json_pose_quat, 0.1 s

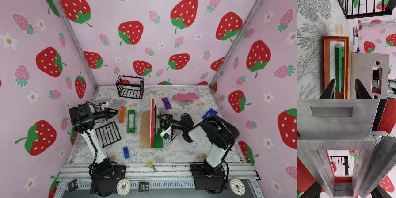R 279 -8 159, 30 95 0, 0 0 100, 72. L 407 315 57, 38 -89 -26, 1 -28 96, 29. Camera -117 65 878, 62 -1 -78, -1 -100 0
{"right": {"position": [0.279, -0.008, 0.159], "rotation": [0.108, 0.108, 0.698, 0.699], "gripper": 0.072}, "left": {"position": [0.407, 0.315, 0.057], "rotation": [0.586, 0.786, 0.118, 0.154], "gripper": 0.029}}

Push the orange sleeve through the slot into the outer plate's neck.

{"right": {"position": [0.280, 0.000, 0.158], "rotation": [0.107, 0.106, 0.697, 0.701], "gripper": 0.031}, "left": {"position": [0.406, 0.315, 0.057], "rotation": [0.587, 0.787, 0.118, 0.153], "gripper": 0.028}}
